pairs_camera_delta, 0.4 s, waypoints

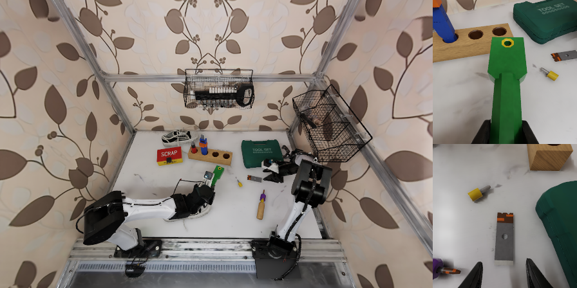R 270 171 948, -69 33 65, 20 -77 61, 46. L -28 209 850, 37 -23 90, 90 33 -29, 28. Camera 912, -1 -63 -77

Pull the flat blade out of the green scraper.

R: position x=-8 y=+2 z=+8 rotation rx=+0.7 ry=+0.3 rz=-0.6 grip=+1 | L: position x=+0 y=+0 z=+0 rotation rx=+0.0 ry=-0.4 rz=-0.3 grip=-28
